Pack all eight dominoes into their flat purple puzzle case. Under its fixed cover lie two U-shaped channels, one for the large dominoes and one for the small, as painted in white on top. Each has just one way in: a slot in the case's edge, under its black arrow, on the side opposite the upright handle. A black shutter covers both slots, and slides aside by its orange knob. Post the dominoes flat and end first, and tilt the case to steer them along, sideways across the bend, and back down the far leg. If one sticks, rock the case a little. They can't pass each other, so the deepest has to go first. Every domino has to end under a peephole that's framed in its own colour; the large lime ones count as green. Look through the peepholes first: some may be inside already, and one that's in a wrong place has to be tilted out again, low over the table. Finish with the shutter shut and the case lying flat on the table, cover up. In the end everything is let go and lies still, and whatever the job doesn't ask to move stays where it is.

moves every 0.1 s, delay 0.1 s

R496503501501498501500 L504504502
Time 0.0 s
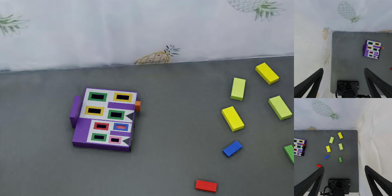C554 R590625371496588547600499509094 L413625360495588546600501510094

R491506502501496501500 L509509504500501500500
R482512503503491503495 L519518508501502500493
R473513505506487504495 L526523511502503500493
R475506504507488504500 L519514509504501500500
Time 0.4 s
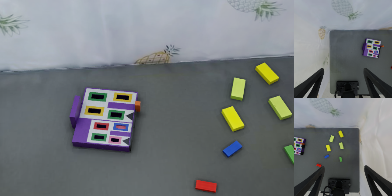C554 R586632371492590543599502514090 L420633362499591543600500503088

R473502506510486504495 L518510512506500500492
R471503508511484504495 L520512514508499500492
R465509507511481505500 L527519515507500500500
R473503506510485504500 L519511512506499500500
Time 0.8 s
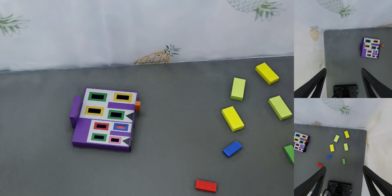C554 R579638372483588545596505526085 L428641365500590544600500499080

R472501508510485505494 L517509515507498500492
R470501509511484505494 L519512516507499500492
R464507507511481506500 L526521516506501500500
R471503505510485505500 L520514513505500500500
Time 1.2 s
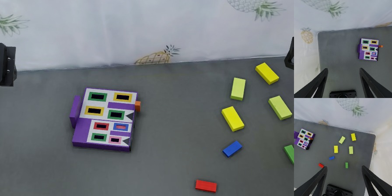C554 R571643373474585545592508538080 L435648368501589545600500496073

R471501507511484506495 L519512516506499499492
R469501508512483506495 L521515518506499499492
R464506508512481507500 L527525519504500500500
R471501506510484506500 L520520515
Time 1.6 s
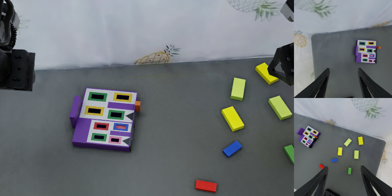C554 R564649374465582544586510549076 L442654372503588547600500493065

R470499507511484506494 L520520517503499500493
R468500508512483506494 L522520518505499499493
R462508507511480507500 L528526519504501499500
R471504505509484506500 L521520515503500499500
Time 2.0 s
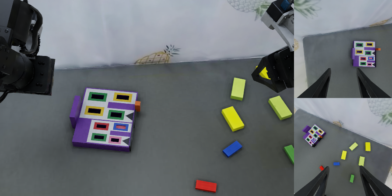C554 R557653375457579544580511559070 L449661375504587548600501490059

R469504508510483507495 L519519517504499499493
R465508509510481507495 L521520518505500499493
R462513508509480507500 L524525517504501500500
R459516507509478508494 L521530514503500500495
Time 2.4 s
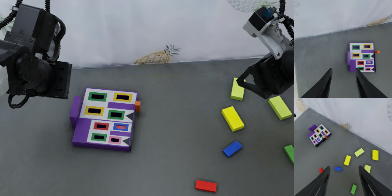C554 R550658376448575541570511570066 L456668379506587549599500487052

R457514509511477509494 L515530513503499500495
R460510508511479508500 L510524511504498499500
R459511508511479509495 L506521510504498499500
R457511508511478509495 L504519508504498499500
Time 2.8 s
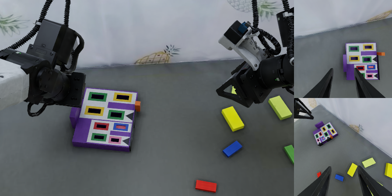C554 R538667378436569533555511583057 L460678381506587550599501487048

R461510507510479509500 L503516506503498499500
R459512506510478509494 L502514505
R458513506511477510494 L502511505
R461511504511479509500 L502508504
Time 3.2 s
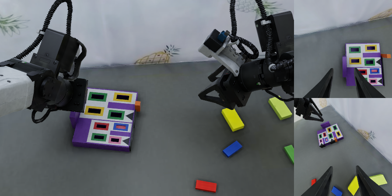C554 R528674380427564524539509592051 L460682382507586551599500487048

R460512503510479509495 L501506503
R458511503510479509495 L500505502
R460510503509480509500 L500504501
R461508505509483509500 L500505500
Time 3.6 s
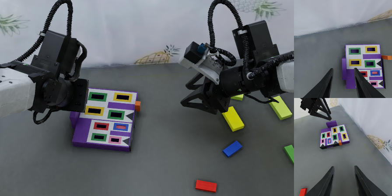C554 R520683379423562515525509596047 L460682382507585552599500487048

R463499509510487509500 L500505500
R464495510510489509500 L500505500
R470492509508491507500 L500504500
R475492508507493506500 L500505499
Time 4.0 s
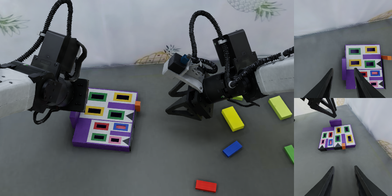C554 R512687380420558511517505598047 L460682382507585552599500487048

R478493507505495506500 L500504500
R479495505504496505500 L500504500
R480496504503496505500 L500504500
R481495505502497504500 L499504500
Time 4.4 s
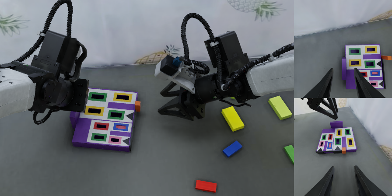C554 R508689381418557510514503599047 L460682382507585552599500487048

R484493506502498504500 L500504500
R485494507502498504500 L500504500
R485495506502498503500 L500503500
R485497506502499503500 L500503500
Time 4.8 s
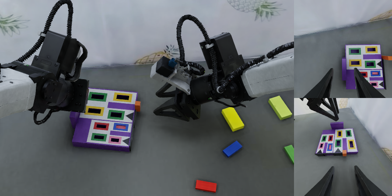C554 R506689381418556510513503599047 L460683382507585552599500487048

R487495505502499503500 L500503500
R489494506502499503500 L500503500
R491494506 L500503500
R492495505 L499503499
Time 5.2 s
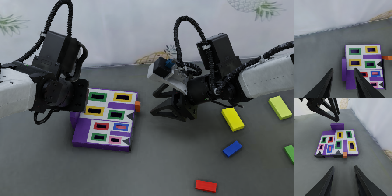C554 R505689381417555510513502599047 L460683382507585552599500487048

R492495505 L499503499
R492495505 L499503499
R492495505
R492495505
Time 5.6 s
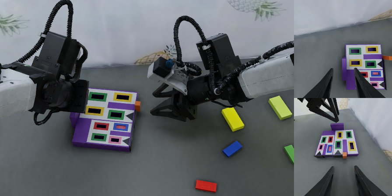C554 R505689381417555510513502599047 L460683382506585552599500488048

R492495505
R493495504
R495496502
R498498500
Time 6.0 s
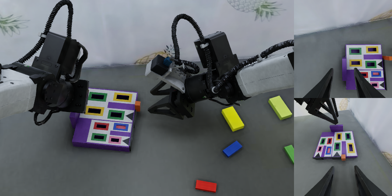C554 R503688383416554510513501599047 L460683382506585552599500488048

hold
hold
hold
L501505500
L501510499
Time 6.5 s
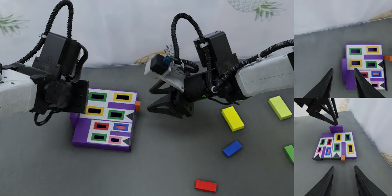C554 R503688383416554510513501599047 L460684382506585552599500488048

L502517498500500500495
L502521499500500500495
L502519501501500500490
L502516503502499499492
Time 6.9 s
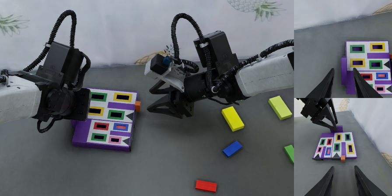C554 R503688383416554510513501599047 L460692380505587550599501488038

R494502500 L502510505503499499492
R489503500 L502507505503500499500
R480506501 L502502505502500499466
R474505503 L501499504502500499468
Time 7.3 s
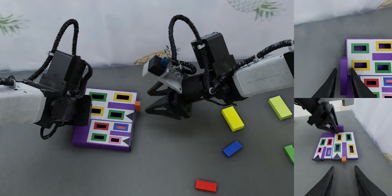C554 R500690382416554508511503599047 L460695381505586551599501489011

R474507506501501500495 L500499502501500500489
R479510509502502499495 L500499502501500500489
R488510511502504498500 L500499502501500500489
R494510511502504498500 L500499502
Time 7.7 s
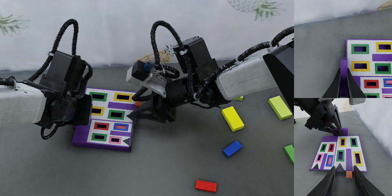C554 R492693381415553505508504600042 L461695381505586551599500489012

R499505514503504498491 L500499502
R500502519503504499491 L500499502
R503500524503504499484 L500499502
R505501528502504498488 L500499502
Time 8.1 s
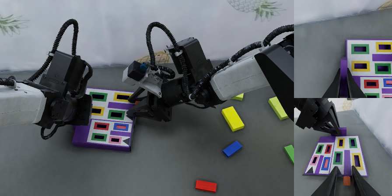C554 R489694384415552506508503600026 L461695381505586551599500489012

R507502527502503498493 L500499502
R511504526500503497500 L500499502
R512506522500502497500 L501499502
R512506519499501497500
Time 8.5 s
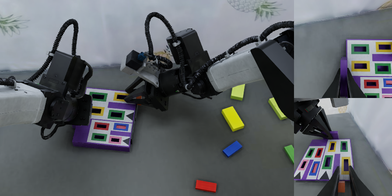C554 R489693391415551509511501599022 L461695381505586551599500489012

R511507515499500497500
R511507512499500496500
R510507507499500496500
R510507506499501496500
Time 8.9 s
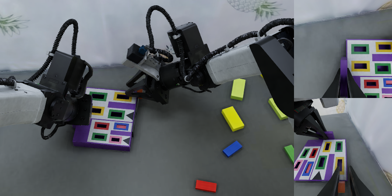C554 R489693394415551507510502600022 L461695381505586551599500490012

R515502505500501497505
R520498503500502497505
R530489499500502497517
R539480494499502497514
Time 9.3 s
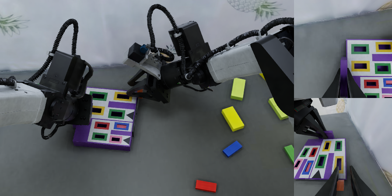C554 R493693395415552508511503599036 L461695381505585552599500489012

R535479492500501497507
R537475494500504497506
R541479495500507497506
R548485495498511495500
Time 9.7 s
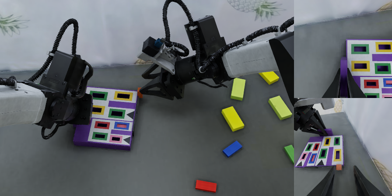C554 R501688395416553511515502599045 L461694382505585552599500490012

R554488500497514494500
R554490503497516493500
R554493504496517493500
R556495504495519492500 L499495499
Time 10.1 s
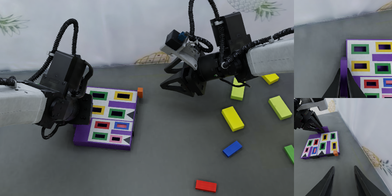C554 R516685398420555522529503596045 L461694382505585552599500489012

R556496504495519492500 L499491499
R556496503495520492500 L499487500
R556496502494520492500 L500483498498502497490
R556497501494520491500 L501480497497503493490
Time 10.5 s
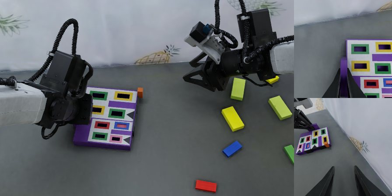C554 R531683402427559534545504589045 L461694381505586551599500489012

R556498501494520491500 L503476497496503490490
R556499499493520492500 L505476496495504486490
R557499498493520492500 L509475496494505481490
R556499497493520492500 L513476496494506478490
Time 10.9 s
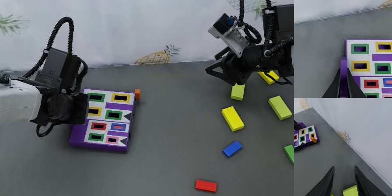C554 R545682406437563544560504580045 L459694380510588547599495488012

R556499497493520492500 L516477495494506476490
R556499496493520492500 L519477494494507474490
R555498496493520492500 L521478492493508473490
R555498497493520492505 L523478491493509472490
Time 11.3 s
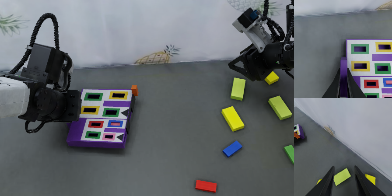C554 R560682408448569551573505568046 L458694380524588542597480487012

R556496499494520492505 L524479490493509472490
R549494500496518493500 L523479491494508474490
R544500501497516493500 L522480493494508474490
R539509501497515493500 L521482493493508473490
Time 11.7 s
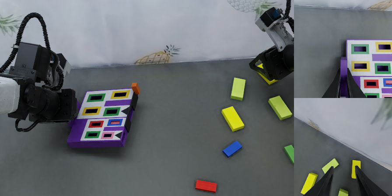C554 R572684410458572555582504557049 L460693378538585536592465485012

R530518500498511494500 L520484493493508474490
R522525499498508495500 L520483493494507476490
R515527497498506496500 L521480494495507478490
R513527494497505496500 L520480495496507480490
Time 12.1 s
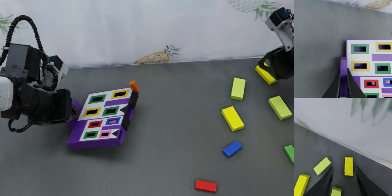C554 R575688411462573556585503553049 L461694377548582531588455485012

R513517495498505496500 L518480496497506482490
R512510497500505496500 L516480497498505484490
R512508496499505496500 L516479497500504486490
R512508495498504497500 L515478497502503488490
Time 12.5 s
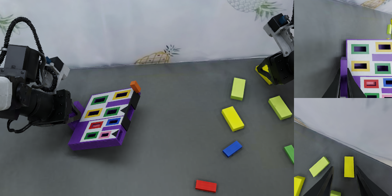C554 R575690411463573557585503553049 L462694377551581530586451484012

R511509494498504497500 L515476496507502489490
R511508494498504497500 L515474496513500490490
R511508494498504497500 L514471494519499492490
R511509493497504497500 L513467496523497494490
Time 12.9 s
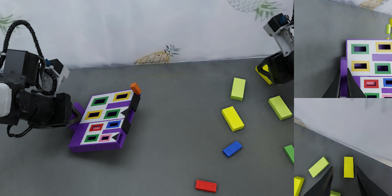C554 R575690411463573557585502553049 L462694373550579537587454480012

R511509493497504497500 L513464502527496495490
R511509493497504497500 L511461508530495495490
R511509493497504497500 L510459511532495495490
R511509493497504497500 L510458512533494496490
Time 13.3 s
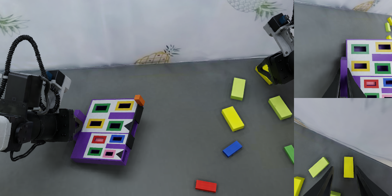C554 R576690411463573557585502552049 L463692369544572554590466473012

R510508494498504497500 L510456513534494496490
R507506495498503498500 L509456513534494496490
R504502498 L507458512533493495490
R502499500 L505460511532493496490
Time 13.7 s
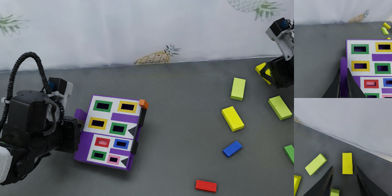C554 R578692409466575556587502550049 L465689369539560570592476468012

R502499500 L504464511525495495490
R502499500 L502465510523495495490
R502499500 L503466510522496495490
L505466508522497495490
